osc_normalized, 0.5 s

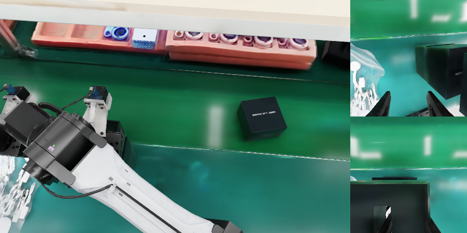R 278 121 237, 46 -1 -89, -1 -100 1, 40. L 282 298 183, 22 -32 -92, -9 -95 31, 51. Camera 85 -41 769, 45 4 -89, 9 -100 0

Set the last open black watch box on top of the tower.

[0.011, 0.018, -0.058, 0.015, 0.001, -0.014, 0.25, 0.000, 0.000, 0.000, 0.000, 0.000, 0.000, -0.08]
